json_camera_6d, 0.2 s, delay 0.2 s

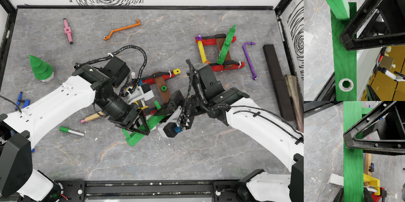R 23 49 750, -81 30 51, -49 -81 -31, 24. L -28 85 722, 66 63 41, 53 0 -85, 39. Camera 853, 2 -36 -93
{"right": {"position": [0.023, 0.049, 0.750], "rotation": [-0.328, 0.500, -0.802, -0.494, -0.814, -0.306], "gripper": 0.024}, "left": {"position": [-0.028, 0.085, 0.722], "rotation": [0.536, -0.776, 0.333, 0.530, 0.002, -0.848], "gripper": 0.039}}

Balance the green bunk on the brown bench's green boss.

{"right": {"position": [0.023, 0.049, 0.750], "rotation": [-0.327, 0.500, -0.802, -0.494, -0.814, -0.306], "gripper": 0.013}, "left": {"position": [-0.030, 0.089, 0.727], "rotation": [0.530, -0.774, 0.345, 0.538, -0.008, -0.843], "gripper": 0.035}}
